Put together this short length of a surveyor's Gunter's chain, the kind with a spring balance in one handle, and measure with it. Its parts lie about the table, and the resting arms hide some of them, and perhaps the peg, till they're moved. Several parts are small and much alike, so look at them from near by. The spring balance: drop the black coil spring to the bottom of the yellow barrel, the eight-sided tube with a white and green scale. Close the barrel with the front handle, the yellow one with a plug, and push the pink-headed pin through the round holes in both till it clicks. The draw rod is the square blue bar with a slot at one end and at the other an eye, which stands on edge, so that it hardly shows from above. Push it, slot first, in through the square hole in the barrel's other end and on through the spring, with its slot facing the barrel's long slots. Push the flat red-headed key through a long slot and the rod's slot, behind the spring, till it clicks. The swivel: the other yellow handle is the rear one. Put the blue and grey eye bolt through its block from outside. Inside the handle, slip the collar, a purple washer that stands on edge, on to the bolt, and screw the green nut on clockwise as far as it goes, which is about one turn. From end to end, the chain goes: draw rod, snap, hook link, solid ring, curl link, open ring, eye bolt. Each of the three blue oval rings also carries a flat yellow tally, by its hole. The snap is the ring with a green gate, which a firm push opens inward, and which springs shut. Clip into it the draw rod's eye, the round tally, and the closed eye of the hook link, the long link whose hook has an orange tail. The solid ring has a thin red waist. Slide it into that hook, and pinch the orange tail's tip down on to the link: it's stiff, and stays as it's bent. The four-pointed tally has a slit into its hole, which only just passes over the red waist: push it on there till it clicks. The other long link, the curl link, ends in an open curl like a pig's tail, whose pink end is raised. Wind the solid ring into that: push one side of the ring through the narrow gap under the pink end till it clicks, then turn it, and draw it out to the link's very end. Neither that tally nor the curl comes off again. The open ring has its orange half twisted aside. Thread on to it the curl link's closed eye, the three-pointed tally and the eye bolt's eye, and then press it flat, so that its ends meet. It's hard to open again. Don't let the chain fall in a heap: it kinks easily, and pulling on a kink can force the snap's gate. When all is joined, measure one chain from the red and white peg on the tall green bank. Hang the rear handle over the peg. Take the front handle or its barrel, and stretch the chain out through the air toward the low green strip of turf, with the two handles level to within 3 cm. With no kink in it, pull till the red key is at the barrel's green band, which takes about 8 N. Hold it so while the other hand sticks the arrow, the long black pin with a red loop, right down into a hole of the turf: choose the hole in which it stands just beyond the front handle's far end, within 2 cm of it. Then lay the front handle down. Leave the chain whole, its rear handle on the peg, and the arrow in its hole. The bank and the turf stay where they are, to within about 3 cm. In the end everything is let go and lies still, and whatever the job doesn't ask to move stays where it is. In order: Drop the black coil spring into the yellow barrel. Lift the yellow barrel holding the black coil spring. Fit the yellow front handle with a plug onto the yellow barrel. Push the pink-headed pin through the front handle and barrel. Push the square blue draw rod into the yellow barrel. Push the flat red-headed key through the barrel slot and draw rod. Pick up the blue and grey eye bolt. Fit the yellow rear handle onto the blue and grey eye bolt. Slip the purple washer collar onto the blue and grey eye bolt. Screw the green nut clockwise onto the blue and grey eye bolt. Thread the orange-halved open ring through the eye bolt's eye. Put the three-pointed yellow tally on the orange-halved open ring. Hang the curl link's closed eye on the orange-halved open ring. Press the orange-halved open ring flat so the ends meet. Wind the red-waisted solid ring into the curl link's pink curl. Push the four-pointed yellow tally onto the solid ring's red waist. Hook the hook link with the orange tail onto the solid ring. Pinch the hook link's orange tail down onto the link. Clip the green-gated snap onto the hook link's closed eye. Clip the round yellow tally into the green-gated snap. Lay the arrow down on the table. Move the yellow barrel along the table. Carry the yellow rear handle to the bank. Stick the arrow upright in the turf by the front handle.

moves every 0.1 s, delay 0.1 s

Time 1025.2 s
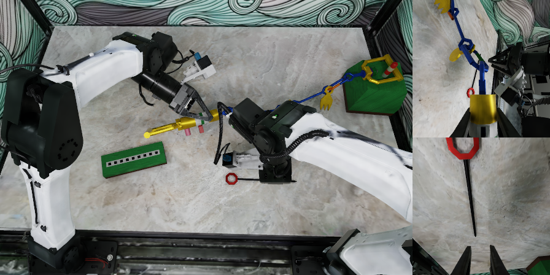C565 R539658302521598504506495600021 L500642330581543459516418446028

R504507491493498496500
R504507491493498497500
R504507491493498497500
R504507491493498497500
R504507491493498497500
R504507491493498497500
R504507491493498496500
R504506491493498497500
R504504492494498497500
R504501493495498498500
R504501493496499498500
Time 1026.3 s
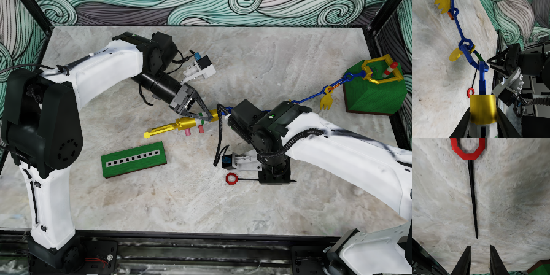C565 R539659302522598502505497600021 L500642330581543459516418446028

R504501493496499498500
R504501494496499497500
R505501494496499497500
R504501494496499497500
R504501494496499498500
R504501494496499498500
R504501494496499498500
R504501494497499498500
R504501494497499498500
R504501495497499498500
R503501496497499498500
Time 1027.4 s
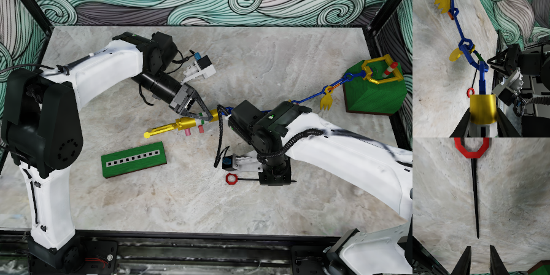C565 R539660301522597501505498600021 L500642330581543459516418446028

R503501496497500498500
R503501496497500498500
R503500496497500498500
R503500496
R502500497
R502500497
R502500497
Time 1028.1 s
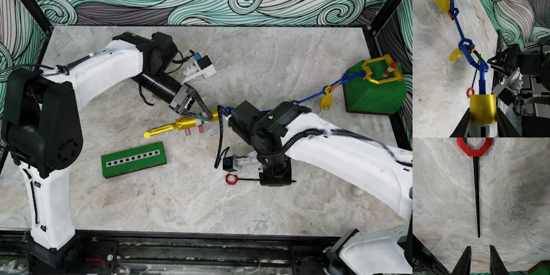C565 R540660300523597500505499600021 L500642330581543459516418446028

R502500497
R502500497
R502500497
R502500497
R502500497
R501500498
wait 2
R499498501
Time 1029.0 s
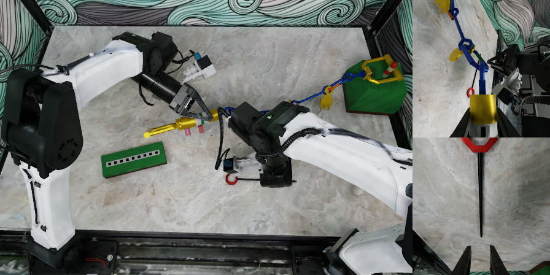C565 R540660300524597498505501600021 L500642330581543459516418446028

R499498501
R500506502
R501513503
R502522503501501501500
R502526503
R500522504
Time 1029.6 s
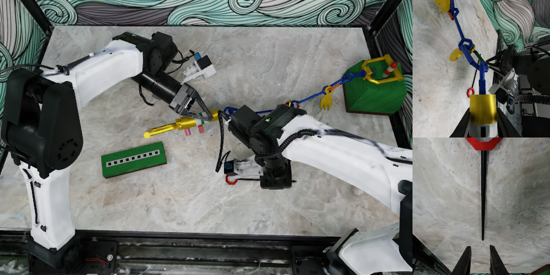C565 R541666298526597496505503600021 L500642330581543459516418446028

R498518507503501502500
R498515507503501503500
R499514506502501502500
R500513505
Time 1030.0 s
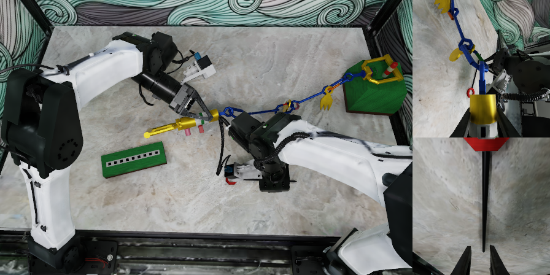C565 R541669299525597497505502600021 L500642330581543459516418446028

R500512505
R501512504
R501512504
R500509504
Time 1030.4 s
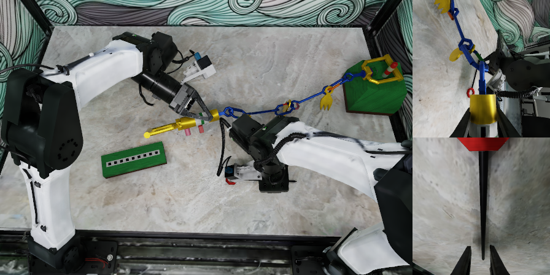C565 R542672299525597497505502600021 L500642330581543459516418446028

R500507504
R500504504
R500503503
R501503502
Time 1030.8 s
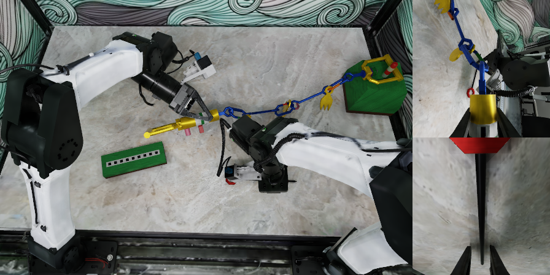C565 R541673299524597497505502600021 L500642330581543459516418446028

R501503502
R501503502
R500503502
R500503502
R501502502
R501502502
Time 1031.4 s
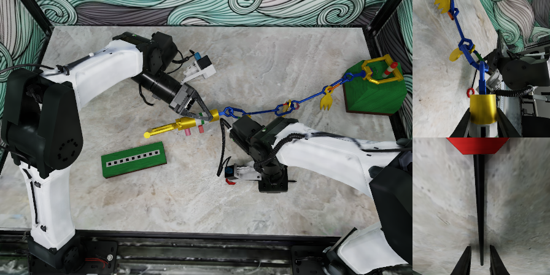C565 R541673300524597498505501600021 L500642330581543459516418446028

R501502501
R501502501
R501502501
hold
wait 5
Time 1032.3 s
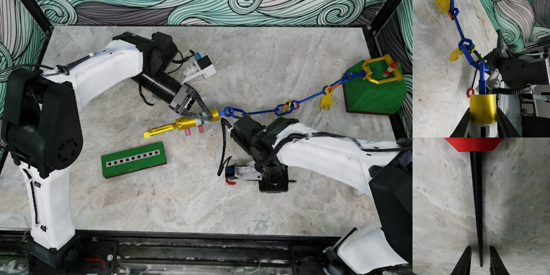C565 R542674300524597498506501600021 L500642330581543459516418446028

hold
hold
R500500500500500500480
R500500500500500500480
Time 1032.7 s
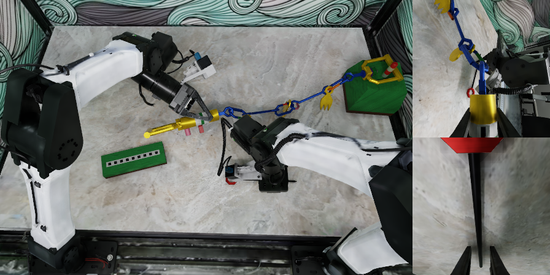C565 R542674300524597498506500600007 L500642330581543459516418446028

R500500499500500500494
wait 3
R498488498
R497476498
R491465498501501502497
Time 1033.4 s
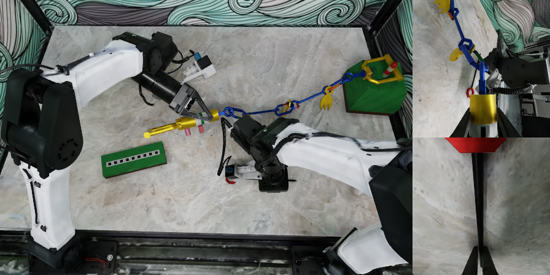C565 R542674300525597497506502600005 L500642330581543459516418446028

R484455501504502505497
R475455501508505510497 L498501500
R471459498509508514497 L497502499499500499490
R467466496510511516497 L495503499
